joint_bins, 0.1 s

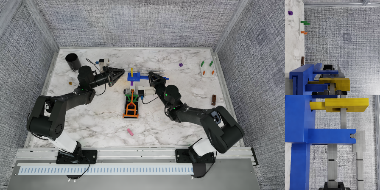R joints 34 86 31 55 6 -89, 367 -74 212, 88 48 0, 0 -1 100, 21. L joints -14 95 45 49 50 -88, 380 72 224, 43 -91 -1, -1 -2 100, 8. Camera -144 -15 923, 48 -2 -87, -1 -100 2

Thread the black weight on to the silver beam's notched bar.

130 130 129 128 130 128 0 128 128 128 128 128 128 22
